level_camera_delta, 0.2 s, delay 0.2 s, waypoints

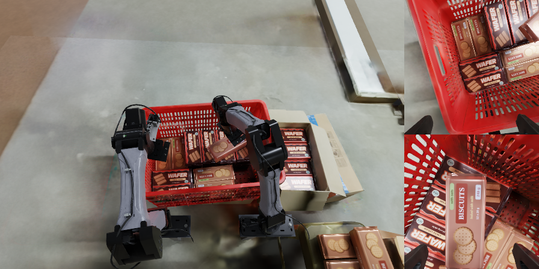R 142 919 505, 27 95 17, 54 0 -84, 92. L -184 734 339, 1 94 33, 98 5 -17, 91. Camera 1480, 0 88 48, 100 0 0

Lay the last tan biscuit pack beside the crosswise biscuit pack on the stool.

R485545510503503496501 L470470460503489495501
